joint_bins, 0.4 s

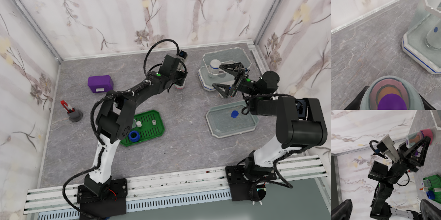R joints -9 94 33 67 -71 109, 360 -214 221, 50 87 3, -18 13 -98, 96. L joints -40 131 102 -11 1 0, 487 -82 105, 60 -48 -64, -62 -78 0, 49. Camera -108 42 872, 46 -3 -89, -11 -99 -2

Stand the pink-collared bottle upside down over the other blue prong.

128 128 128 128 128 128 255 129 113 134 113 133 116 96
